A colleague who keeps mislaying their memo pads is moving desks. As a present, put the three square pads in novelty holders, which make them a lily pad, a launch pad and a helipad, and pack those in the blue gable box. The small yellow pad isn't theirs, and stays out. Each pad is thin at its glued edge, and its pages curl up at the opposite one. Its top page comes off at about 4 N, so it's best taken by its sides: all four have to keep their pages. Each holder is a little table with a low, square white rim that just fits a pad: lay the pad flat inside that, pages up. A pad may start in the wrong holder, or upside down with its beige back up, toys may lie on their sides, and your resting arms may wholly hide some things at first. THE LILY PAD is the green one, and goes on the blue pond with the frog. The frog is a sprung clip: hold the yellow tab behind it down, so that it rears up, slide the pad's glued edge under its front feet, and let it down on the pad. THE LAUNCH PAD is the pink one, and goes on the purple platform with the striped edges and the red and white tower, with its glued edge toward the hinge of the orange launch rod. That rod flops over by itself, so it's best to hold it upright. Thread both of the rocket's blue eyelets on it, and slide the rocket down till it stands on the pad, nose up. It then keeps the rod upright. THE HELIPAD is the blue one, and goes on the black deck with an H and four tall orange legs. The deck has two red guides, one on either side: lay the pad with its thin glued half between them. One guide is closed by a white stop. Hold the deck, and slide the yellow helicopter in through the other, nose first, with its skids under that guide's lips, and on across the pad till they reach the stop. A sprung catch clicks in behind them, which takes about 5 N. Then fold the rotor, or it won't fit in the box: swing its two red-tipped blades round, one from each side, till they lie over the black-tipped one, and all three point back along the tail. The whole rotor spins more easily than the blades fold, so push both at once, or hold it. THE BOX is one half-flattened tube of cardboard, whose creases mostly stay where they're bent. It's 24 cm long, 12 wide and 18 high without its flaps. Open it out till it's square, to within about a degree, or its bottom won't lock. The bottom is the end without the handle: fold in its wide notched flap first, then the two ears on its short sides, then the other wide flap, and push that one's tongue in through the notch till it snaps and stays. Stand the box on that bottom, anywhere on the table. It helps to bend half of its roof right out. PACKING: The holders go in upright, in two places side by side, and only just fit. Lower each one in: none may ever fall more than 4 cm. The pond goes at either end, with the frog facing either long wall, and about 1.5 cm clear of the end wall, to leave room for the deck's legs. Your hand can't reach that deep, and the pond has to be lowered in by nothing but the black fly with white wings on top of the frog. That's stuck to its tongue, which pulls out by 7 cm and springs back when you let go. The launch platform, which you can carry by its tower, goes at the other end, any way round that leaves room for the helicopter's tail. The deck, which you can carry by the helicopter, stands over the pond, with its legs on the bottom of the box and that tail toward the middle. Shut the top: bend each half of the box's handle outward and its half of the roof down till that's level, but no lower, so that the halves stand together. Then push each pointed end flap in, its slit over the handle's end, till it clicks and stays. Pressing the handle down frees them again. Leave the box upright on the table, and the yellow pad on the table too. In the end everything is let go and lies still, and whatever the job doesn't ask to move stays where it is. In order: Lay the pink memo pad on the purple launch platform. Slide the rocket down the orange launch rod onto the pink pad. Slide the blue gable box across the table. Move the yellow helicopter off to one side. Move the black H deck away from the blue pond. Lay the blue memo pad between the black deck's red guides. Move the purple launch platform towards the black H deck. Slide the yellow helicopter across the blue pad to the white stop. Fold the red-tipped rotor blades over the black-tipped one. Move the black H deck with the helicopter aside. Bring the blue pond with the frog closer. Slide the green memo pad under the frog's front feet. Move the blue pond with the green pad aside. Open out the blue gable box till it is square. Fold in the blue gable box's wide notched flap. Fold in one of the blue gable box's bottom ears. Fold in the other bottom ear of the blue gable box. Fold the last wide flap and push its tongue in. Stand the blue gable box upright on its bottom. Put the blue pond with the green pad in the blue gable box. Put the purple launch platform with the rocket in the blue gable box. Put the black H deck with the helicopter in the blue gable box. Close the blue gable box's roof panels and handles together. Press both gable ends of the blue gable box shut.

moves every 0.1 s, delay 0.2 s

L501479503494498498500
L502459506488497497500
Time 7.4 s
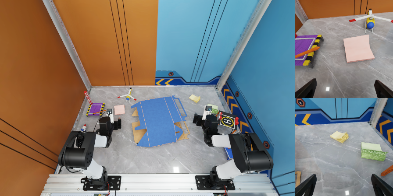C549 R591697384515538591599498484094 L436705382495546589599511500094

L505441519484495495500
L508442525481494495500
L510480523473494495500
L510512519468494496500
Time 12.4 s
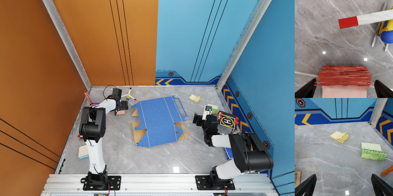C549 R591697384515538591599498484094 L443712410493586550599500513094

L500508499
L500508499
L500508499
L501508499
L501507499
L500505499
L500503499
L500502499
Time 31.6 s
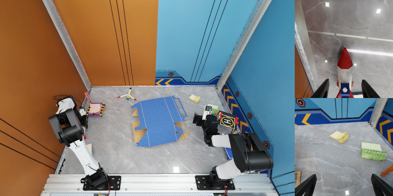C549 R591697384515538591599498484094 L387710363503599485600498509053

L499512503
L498512503
L499510503
L499508502
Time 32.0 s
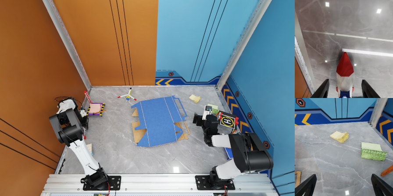C549 R591697384515538591599498484094 L387713363503599486600499510053

L499505503
L499504502
L499504502
L499504502
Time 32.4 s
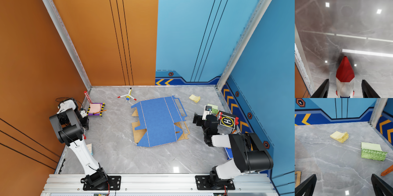C549 R591697384515538591599498484094 L387714363503599486600499510053

L499504502
L500504501
L500503501
L500503501
L499503501
L499503501
L500503501
L500503501
L500503501
L500503502
L499503501
L499502501
L500502501
L500502501500499500495
L500502501500499500495
L500502501500499500490
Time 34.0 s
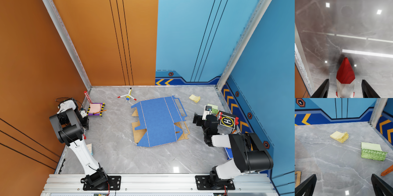C549 R591697384515538591599498484094 L387714363502599486599499510052

L500502501500499500490
L500502501500499500490
L500502501500499500490
L500501501500500500490
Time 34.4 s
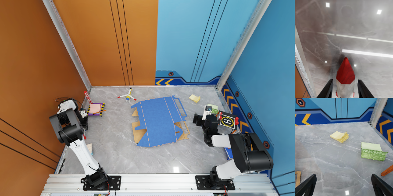C549 R591697384515538591599498484094 L387715363502599486599499510039

L500500501500500500490
L499500501501500500490
L499499502501500501490
L499499502501500501490
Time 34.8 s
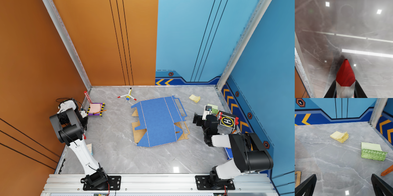C549 R591697384515538591599498484094 L387715363503599486599499511026

L499499501501500501495
L499499501501500500495
L499499502501500501495
L499499502501500501505
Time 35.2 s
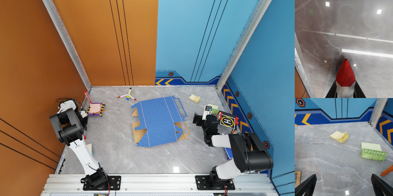C549 R591697384515538591599498484094 L387715363503599486599499511024

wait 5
L500486501501501501500
L500472501502503501500
L501465502507509502500
L502460503511515503500
L507459504515520504500
L512463506516523504500
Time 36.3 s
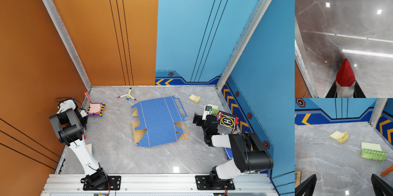C549 R591697384515538591599498484094 L387713363501599487600500508024

L519470511516524504500
L525474517517525503500
L534476522517526503500
L538476525518526503500
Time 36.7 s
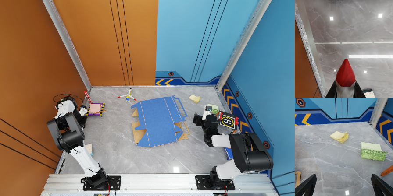C549 R591697384515538591599498484094 L389704363495600500599505491024

L540477528519524503500
L542478529518523503500
L534480525516518502500
L534481525515517502500
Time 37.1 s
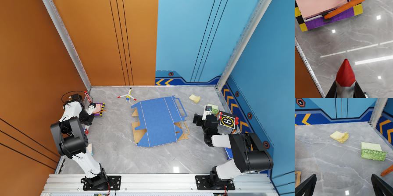C549 R591697384515538591599498484094 L401701368494599514594510469024

L536481525516516502500
L536481524515516502500
L539480526516517502500
L539479527516517502500
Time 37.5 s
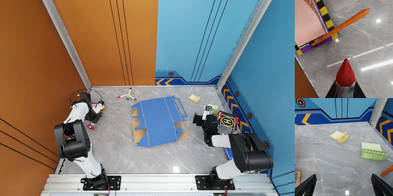C549 R591697384515538591599498484094 L412699374495597524588516455024

L538480526516516502500
L540480526516516501500
L540480527517517501500
L535479525516516501500
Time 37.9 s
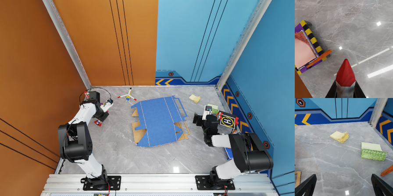C549 R591697384515538591599498484094 L424698380498594534580522444024

L537478527518518502500
L538477528519519502500
L531478524517516501500
L529478523518517501500
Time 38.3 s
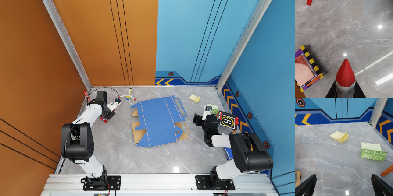C549 R591697384515538591599498484094 L434697386501590543570529435024

L526478523518517501500
L524479520517516501500
L524478521518519501500
L521478521520521502500
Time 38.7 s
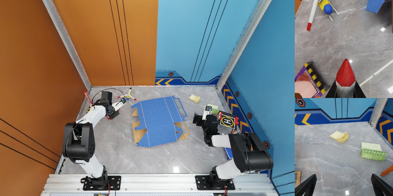C549 R591697384515538591599498484094 L442697390506586551560537430024

L516479517517518501500
L512479516519520501500
L508478517521522502500
L504480514520521502500
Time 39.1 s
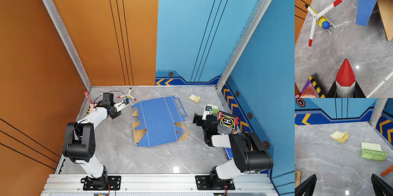C549 R591697384515538591599498484094 L446697393513581557549545425024

L500478514519518501500
L499476513518516501500
L502476512516514500500
L503478510515513500500
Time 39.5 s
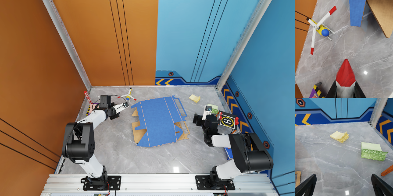C549 R591697384515538591599498484094 L445699394520576562537553423024

L503479509514512500500
L503480508512510500500
L504480507510508500500
L505481507509506500500
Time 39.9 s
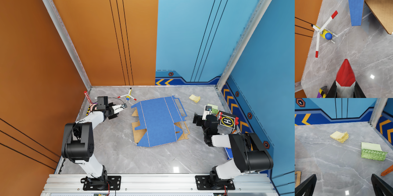C549 R591697384515538591599498484094 L444698396525572565530558424024

L505482506508505499500
L504482506508504499500
L504483505507504499500
L504483505507504499500
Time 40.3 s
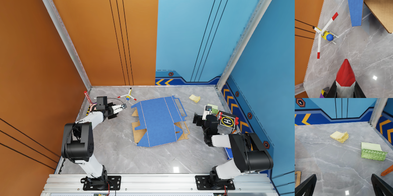C549 R591697384515538591599498484094 L444698396526570566528560425024

L504483505507504499500
L504483505507504499500
L504483505507504499500
L504483505507504499500
L504483505507504499500
L503484505506503499500
L502486504505502500500
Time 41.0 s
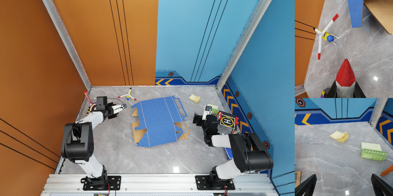C549 R591697384515538591599498484094 L444697396528569566527561425024

L501489503504501500500
L501492502
L500493502
L500494501
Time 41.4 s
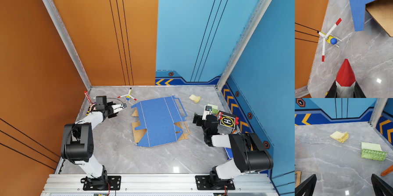C549 R591697384515538591599498484094 L445695397529567568526563427024

L500494501
L500495501
L500495501
L500495501
L500495500
L500495500
L500496500
L500497500
L500498500
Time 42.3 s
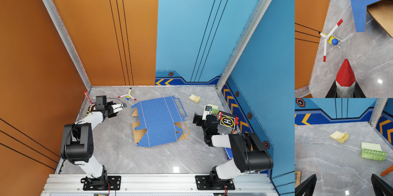C549 R591697384515538591599498484094 L445694397529566569526564428024

L500498500
L500498500
L500498500
hold
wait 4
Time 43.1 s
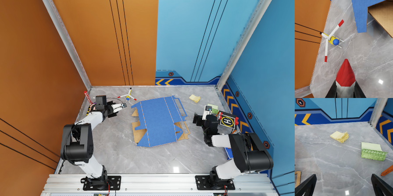C549 R591697384515538591599498484094 L445693397529566569526565428024

L496501501
L493502501
L491504501
L492505501
L494506501
L495508501
L495509500
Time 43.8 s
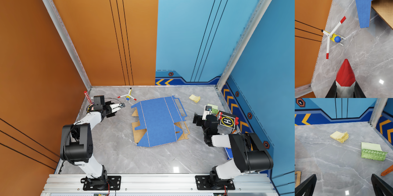C549 R591697384515538591599498484094 L442693398529565570526565429024

L495510500
L495511500
L495512500
L495513500
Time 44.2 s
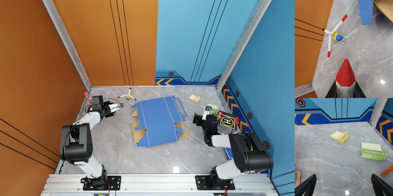C549 R591697384515538591599498484094 L440693398529564571526566430024

L495514500
L495515500
L496516500
L496517500497501500500
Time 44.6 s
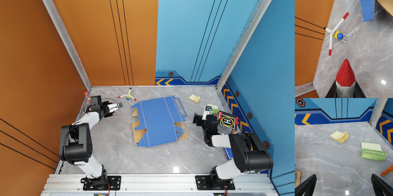C549 R591697384515538591599498484094 L438692398529564572526567430024

L496517500497501500500
L495517500497500500500
L495516500497500500500
L496516500496500500500
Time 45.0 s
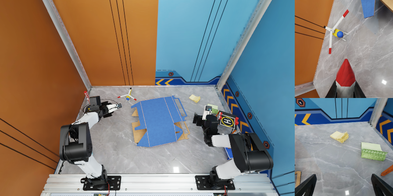C549 R591697384515538591599498484094 L437693398529563572526567431024

L498515500496500499500
L499515500496500499500
L500514500496500499500
L500514500496500499500
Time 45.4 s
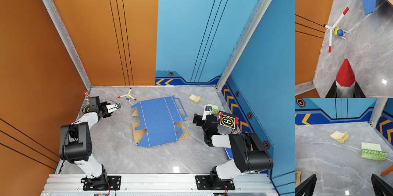C549 R591697384515538591599498484094 L436694398529563572526567431024

L500514500496500499500
L500514500496500499500
L500514500496500499500
L500512499497500499500
L500507499
L500502499
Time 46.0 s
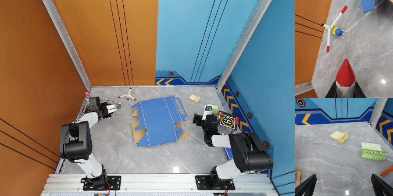C549 R591697384515538591599498484094 L436696398529564571526566430024

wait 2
L504500499
L507498499
L509497499
L509495499
L512494499
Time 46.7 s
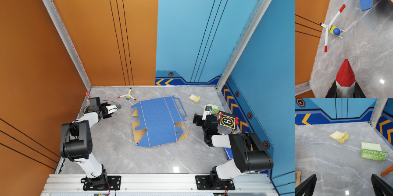C549 R591697384515538591599498484094 L436697398529565570526565429024

L512492499
L510491498500499501500
L507490496
L504490494500500502500
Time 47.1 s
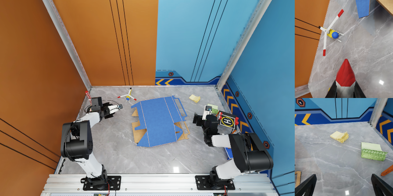C549 R591697384515538591599498484094 L439697398531565569526564428024

L502490493501501502500
L501491491501502502500
L500493490501503503500
L500493489500504503500
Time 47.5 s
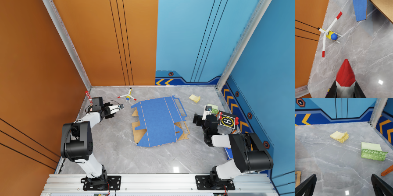C549 R591697384515538591599498484094 L440697397531566569525564427024

L501492490501505502500
L501491492501504502500
L501491494501502501500
L502491495
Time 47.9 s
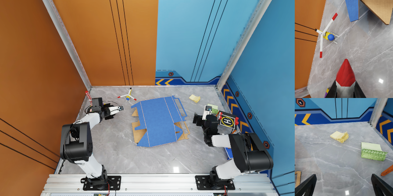C549 R591697384515538591599498484094 L440697395532567567522564426024

L502491496
L502491497
L502491497
L502491497
L502491497
L502491497
L502492497
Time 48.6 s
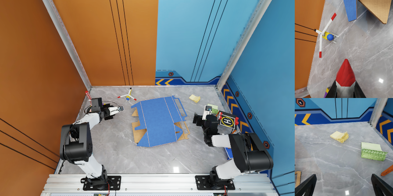C549 R591697384515538591599498484094 L440697394532567567521564426024

L501496498
hold
L501502499
L501502499
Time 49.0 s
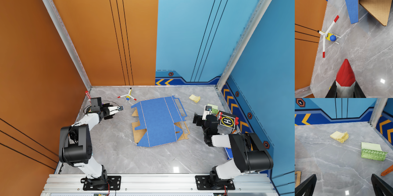C549 R591697384515538591599498484094 L440694394532566568521565427024

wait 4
L500502500
L498502500
L497502500
L496503500
L495504501
L494504501
L495505501
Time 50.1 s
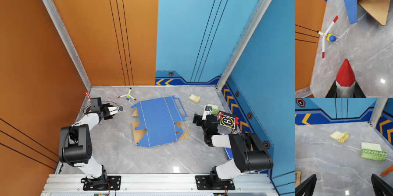C549 R591697384515538591599498484094 L440695394533566568520565427024

L495505501
L494506501
L494506501
L493507502
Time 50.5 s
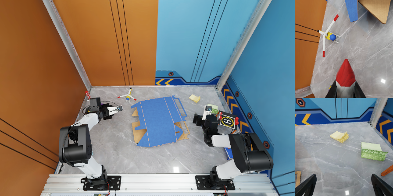C549 R591697384515538591599498484094 L439695394533566568520565427024

L493508502
L492509502
L492510502
L491511503
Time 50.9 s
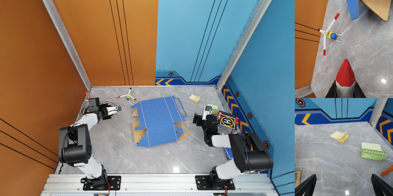C549 R591697384515538591599498484094 L438694394533565568520566427024

L490512503
L489511503
L489510504
L489509505
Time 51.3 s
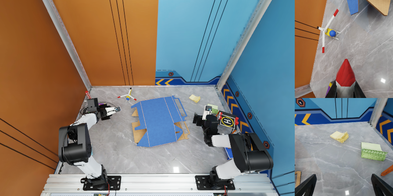C549 R591697384515538591599498484094 L435696393533566568520565427024

L489509505
L489508506
L489507506
L492505507
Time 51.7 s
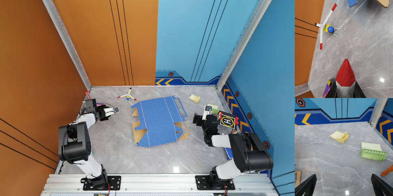C549 R591697384515538591599498484094 L433698393533567567520564426024

L492504507
L491504507
L492504507
L491505508
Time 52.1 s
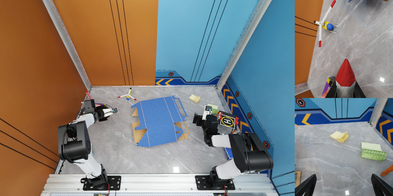C549 R591697384515538591599498484094 L431699393533567567520564426024

L491505508
L492504508
L493504507
L495503507
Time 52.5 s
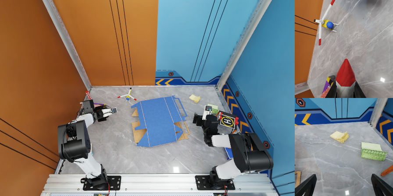C549 R591697384515538591599498484094 L429700393533566567520565426024

L496503507
L496502507
L496502507
L496502507
L496502507
L496502507
L497502506
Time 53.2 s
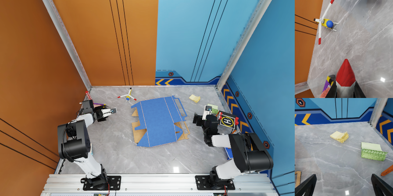C549 R591697384515538591599498484094 L428700393533566567520565426024

L498501503
hold
hold
hold
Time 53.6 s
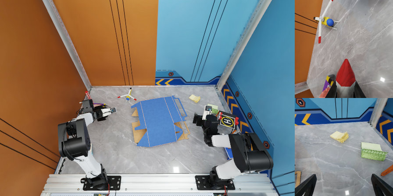C549 R591697384515538591599498484094 L428701395533567567520564426024

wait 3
L497494501502500495500
L493488501503499489500
L490484501504498484500
L491480502505497481500
L493479503505497479500
L494479503505497479500
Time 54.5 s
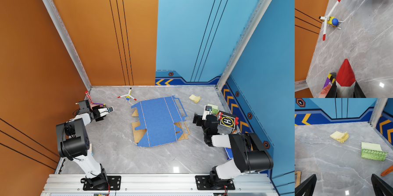C549 R591697384515538591599498484094 L424699395537562569528564428024

L493480503505497478500
L493481503504497478500
L492482503504497478500
L492482503504497478500
